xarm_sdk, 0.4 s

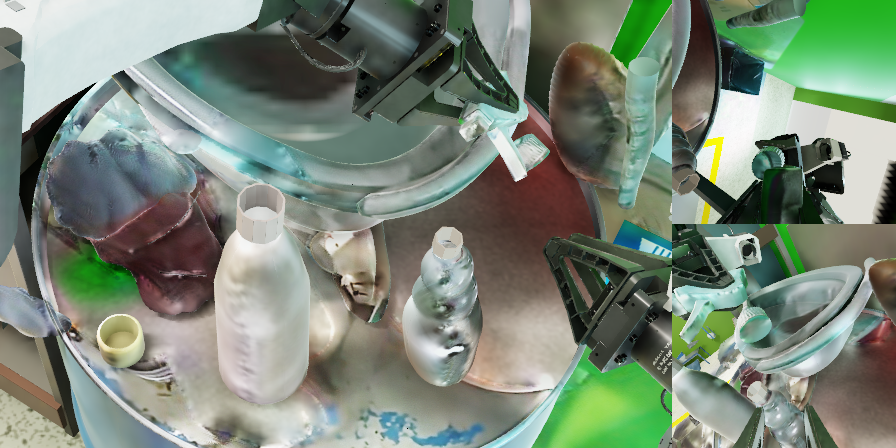R 329 -189 195, 68 72 -13, 59 -65 -48, 29. L 384 -109 272, 4 -86 -50, 6 -50 86, 20. Camera -116 -36 784, 58 3 -81, 18 -98 10
right.set_servo_cartesian([328.7, -188.8, 194.6, -105.1, -60.2, -30.2])
right.set_gripper_position(270)
left.set_servo_cartesian([384.2, -108.5, 271.8, 120.3, 2.0, 3.6])
left.set_gripper_position(185)

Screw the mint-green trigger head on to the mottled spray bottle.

right.set_servo_cartesian([310.8, -205.6, 165.9, -124.6, -73.9, -2.5])
right.set_gripper_position(534)
left.set_servo_cartesian([375.5, -111.5, 273.5, 134.1, -6.2, 3.8])
left.set_gripper_position(0)
